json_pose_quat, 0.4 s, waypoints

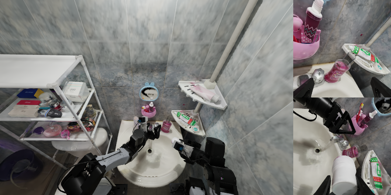R 172 -161 263, 69 46 -56, 72 -45 53, 41. L 325 -37 200, 78 -61 -16, -47 -74 49, 91. Camera -79 28 867, 71 -2 -71, -1 -100 2
{"right": {"position": [0.172, -0.161, 0.263], "rotation": [0.025, 0.709, 0.525, 0.470], "gripper": 0.041}, "left": {"position": [0.325, -0.037, 0.200], "rotation": [0.360, 0.760, -0.056, 0.539], "gripper": 0.091}}

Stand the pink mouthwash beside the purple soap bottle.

{"right": {"position": [0.172, -0.167, 0.245], "rotation": [0.002, 0.681, 0.659, 0.321], "gripper": 0.000}, "left": {"position": [0.334, -0.072, 0.165], "rotation": [0.236, 0.729, -0.107, 0.634], "gripper": 0.092}}
